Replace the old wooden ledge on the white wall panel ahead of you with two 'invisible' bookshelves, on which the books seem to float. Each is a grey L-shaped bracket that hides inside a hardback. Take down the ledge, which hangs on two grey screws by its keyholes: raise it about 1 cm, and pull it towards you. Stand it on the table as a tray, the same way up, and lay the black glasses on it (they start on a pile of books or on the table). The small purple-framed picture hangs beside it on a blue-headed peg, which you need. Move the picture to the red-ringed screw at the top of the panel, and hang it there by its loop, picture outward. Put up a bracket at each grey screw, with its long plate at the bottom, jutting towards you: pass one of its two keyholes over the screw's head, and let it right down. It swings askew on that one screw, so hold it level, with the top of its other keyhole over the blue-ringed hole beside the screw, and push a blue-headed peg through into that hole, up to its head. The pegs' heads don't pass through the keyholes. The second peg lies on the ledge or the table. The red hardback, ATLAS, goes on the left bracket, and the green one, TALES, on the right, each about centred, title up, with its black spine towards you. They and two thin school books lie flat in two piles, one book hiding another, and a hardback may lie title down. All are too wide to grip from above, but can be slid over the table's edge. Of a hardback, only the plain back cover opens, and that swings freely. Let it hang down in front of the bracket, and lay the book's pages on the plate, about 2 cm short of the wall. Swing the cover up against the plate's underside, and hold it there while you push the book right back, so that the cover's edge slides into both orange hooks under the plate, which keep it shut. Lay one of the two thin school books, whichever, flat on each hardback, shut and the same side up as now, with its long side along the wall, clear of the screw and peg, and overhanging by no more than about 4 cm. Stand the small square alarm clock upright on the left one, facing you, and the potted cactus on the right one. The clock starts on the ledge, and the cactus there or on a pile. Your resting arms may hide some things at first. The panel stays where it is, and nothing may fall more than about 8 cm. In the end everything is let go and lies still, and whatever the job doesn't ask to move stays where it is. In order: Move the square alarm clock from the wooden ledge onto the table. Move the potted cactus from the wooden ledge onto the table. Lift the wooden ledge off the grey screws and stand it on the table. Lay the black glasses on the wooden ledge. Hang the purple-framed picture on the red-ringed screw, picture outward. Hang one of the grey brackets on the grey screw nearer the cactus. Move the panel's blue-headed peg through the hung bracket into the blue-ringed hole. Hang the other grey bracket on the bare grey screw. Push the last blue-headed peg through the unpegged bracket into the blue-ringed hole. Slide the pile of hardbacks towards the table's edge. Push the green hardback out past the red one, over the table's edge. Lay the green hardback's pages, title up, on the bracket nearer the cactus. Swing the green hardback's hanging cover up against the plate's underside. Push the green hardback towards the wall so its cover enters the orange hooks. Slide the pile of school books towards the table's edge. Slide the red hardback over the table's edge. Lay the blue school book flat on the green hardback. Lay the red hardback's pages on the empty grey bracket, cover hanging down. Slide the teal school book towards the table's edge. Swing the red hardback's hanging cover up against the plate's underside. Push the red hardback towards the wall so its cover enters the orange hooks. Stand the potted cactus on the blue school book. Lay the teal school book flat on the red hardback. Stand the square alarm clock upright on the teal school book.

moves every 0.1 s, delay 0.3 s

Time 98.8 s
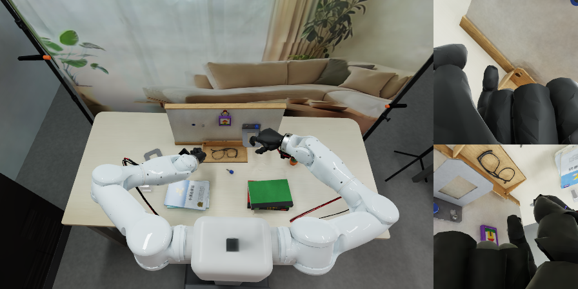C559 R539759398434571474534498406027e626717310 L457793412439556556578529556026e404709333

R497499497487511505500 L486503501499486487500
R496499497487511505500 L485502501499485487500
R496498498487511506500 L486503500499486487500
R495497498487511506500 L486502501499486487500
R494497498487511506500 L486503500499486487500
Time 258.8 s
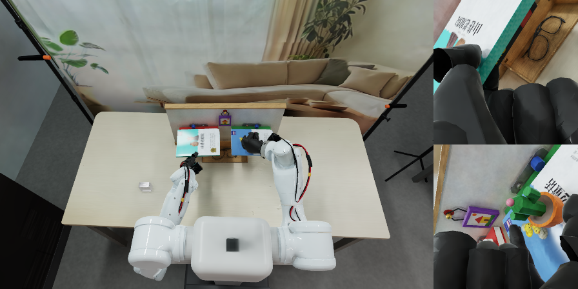C559 R538759412522567571596500470057e572763301 L470774401523493597505600506010e438764280

R517478486507513502500 L501505501
R511484489505509502500e477504482 L500504501
R518494493502508501500e479502487 L502503499499501500514
R529499494500510501500 L503502498498501500505
R533500493500511500500 L503502497497500500500
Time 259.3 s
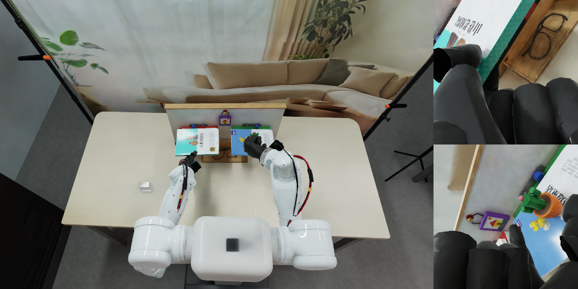C559 R542750404531561573590504458057e568765292 L469776403523494597506600505010e438764282

R533503495499511498500 L503501497498500500510e509502499
R535506497498510498500e487500495 L503501497498500500512
R535507498498509498500e485500497 L502502497497500500505
R534506497498510499500 L502502496497500500513
R536505497498511497500 L502500497498500500513
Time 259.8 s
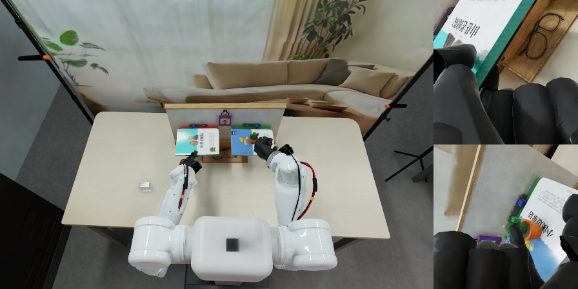C559 R558751402545561565581502442058e564766288 L470776402523497597506600502019e440764282

R535504497498511497500 L502501497498500500506
R535501496499511497500e486499503 L502501499
R536499495500512498500e480498504 Le508501499
R532497495500511500500 Le508501498
R533496490500510500500 L500502498
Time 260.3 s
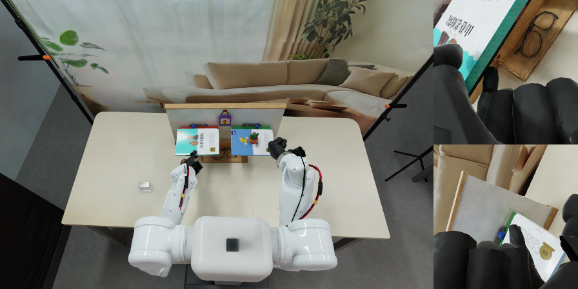C559 R576753401560560553569495428058e560766288 L471776401523501597506600498031e442765282

R533495485501509502500e488499500 L499503498
R530496484501508503500e485498500 L500502499
R518498490501505502500
R513500490500502502500
R512504488499500504500
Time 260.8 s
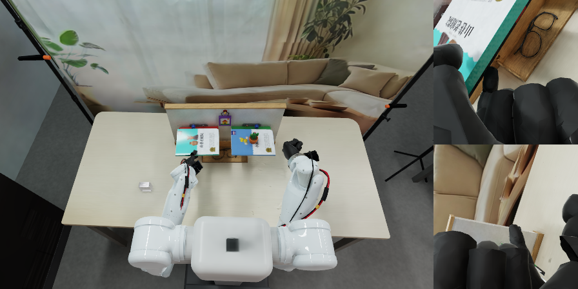C559 R592752395566562543556497417058e556765288 L471777401524501597506600498031e443765282

R514505488499501503500
R512504490500501502500
R509503492500500502500 Le506501499
R508503492499500502500 Le506501499
R507502493
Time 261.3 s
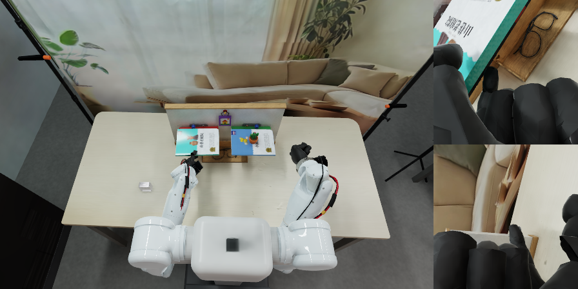C559 R597753391564565542555499417058e555766287 L471777401523501597506600498031e444765282

R507502494500501501500
R506502494500500502500
R505502494
R505501496
R502500498e505501497
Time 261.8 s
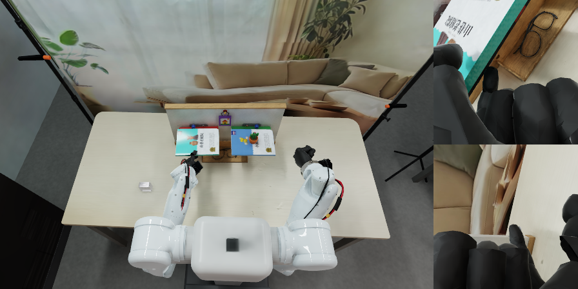C559 R600754388561567542556501417058e557766286 L471777401523501597506600498031e445765282

hold
hold
hold
hold
L500500489498501500500
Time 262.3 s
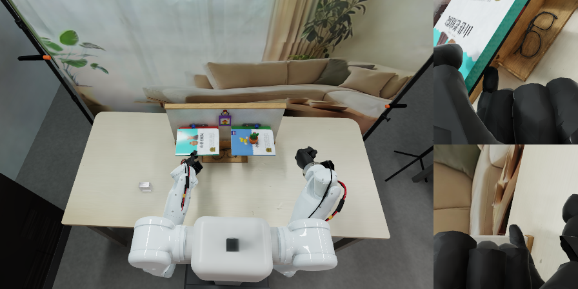C559 R601755387561568541556501417058e558766285 L471777401523501597506600498031e445765281

L500500478495501500500
L495497476498503502500
L489494477501505504500
L480494484505508507500
L476491491509512509500
L473493493510512510500e441477485
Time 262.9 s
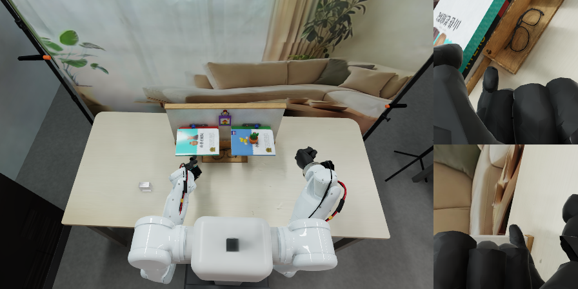C559 R601755387561567541556501417058e558766285 L469777392528506596502600494031e439763275

L475494494511512510500e442471486
L476495494510513511500
L477496494509512510500
L477496495510512510500
L478498494510512511500
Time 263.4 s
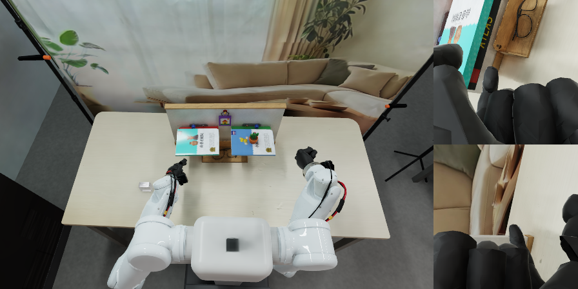C559 R601755387561567541556501417058e558766285 L457774388550495587486598514031e416752267

L478499494509511511505
L479500494509512510505
L479501495509512510505
L479502495509511511500
L480501495509512511500
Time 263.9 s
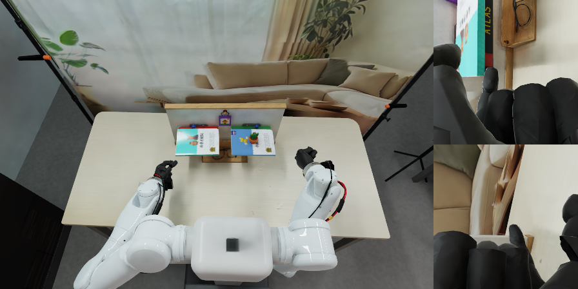C559 R601755387561567541556501417058e558766285 L447771385569491571474589537034e399736263

L480501494508512511500
L480502494509512511500
L481502494509512510500
L480503493509511510506
L480503493509512511506
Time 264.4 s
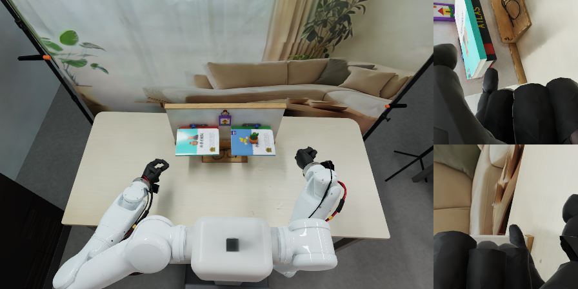C559 R601755387561567541556501417058e558766285 L437771382585495552469575559036e392724263

L480504492508512511505
L479503493509511511500
L479505491509511512500
L479506490508512512500
L480507489508511512506
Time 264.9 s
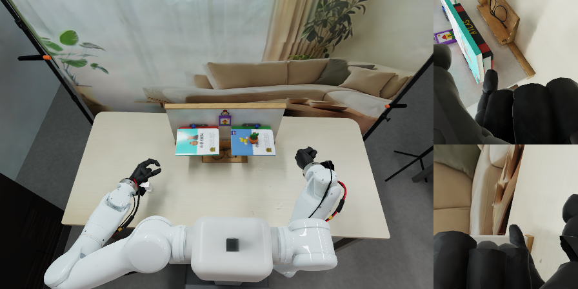C559 R601755387561567541556501417058e558766285 L428773378595506531471557577043e389718264

L479508489508510513506e500500500
L480510489507509514506
L481510491507508514500
L484510493507508515500
L486511495507507515500
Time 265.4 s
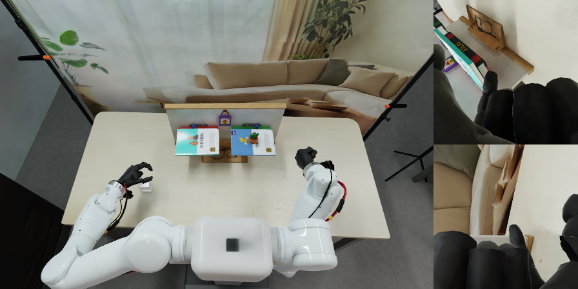C559 R601755387561567541556501417058e558766285 L418777372595527513477538589050e388716265

L489509498507507515500
L490509500507507515500
L492508503508507515500
L493509503507507515500
L495509503507508514500
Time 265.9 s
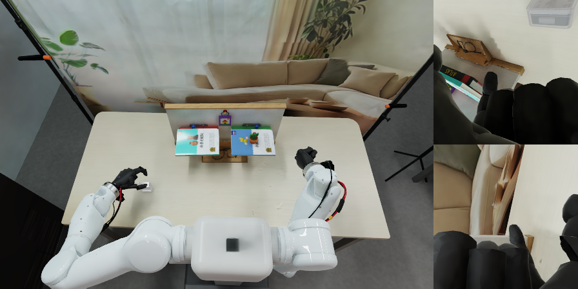C559 R601755387561567541556501417058e558766285 L411784369584553505482521596051e388717266

L495509504507508515500
L495509504506508515500
L496508504506508515500
L496512505506508514500
L498514505505507513500
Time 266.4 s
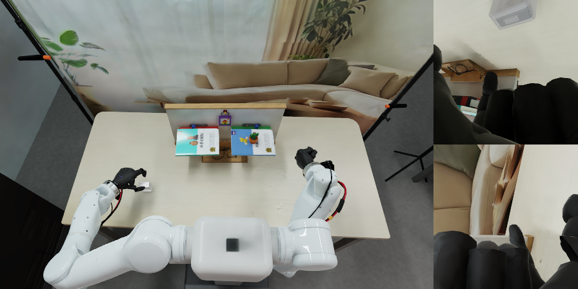C559 R601755387561567541556501417058e558766285 L407790370565576502492505600051e388718267

L499510504503504508500
L501508503
L500509503
L501510502
L501508502
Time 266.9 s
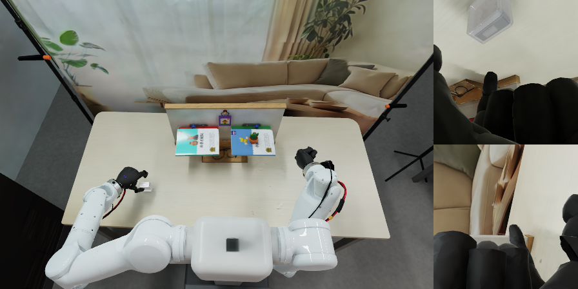C559 R601755387561567541556501417058e558766285 L405795372550586502502497600051e388720270

L502507501
L502506501
L502507501
L501506501500501500500
L502503501
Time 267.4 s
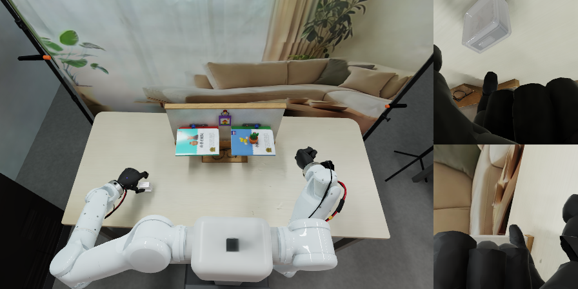C559 R601755387561567541556501417058e558766285 L405800373550586502501497600051e389723272

L502500501
hold
hold
hold
hold
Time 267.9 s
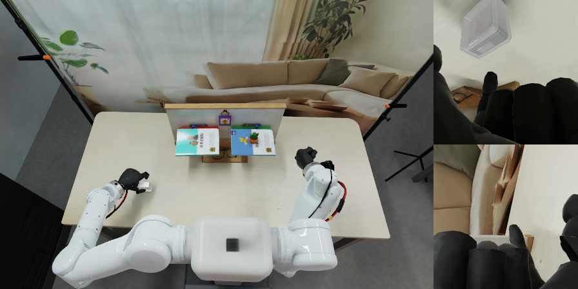C559 R601755387561567541556501417058e558766285 L405801373550587502502497600051e389722271

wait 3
L499491499501499508500
L498483497501499515500
L501481498501500517500
L501486498500499516500
L502497499500500509500
L503505502
L501510501
L499508501
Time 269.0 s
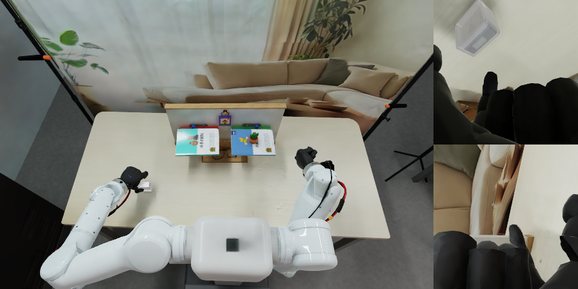C559 R601755387561567541556501417058e558766285 L404796372526596503501496600051e387716268

L499507502
L499507502
L499507502
L499505501
L499502501
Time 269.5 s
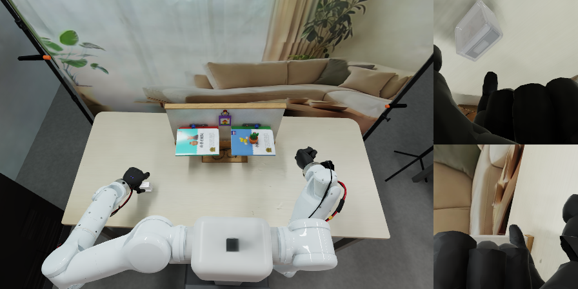C559 R601755387561567541556501417058e558766285 L404800373526596503501497600051e387716270

hold
hold
hold
L499509501
L499515502
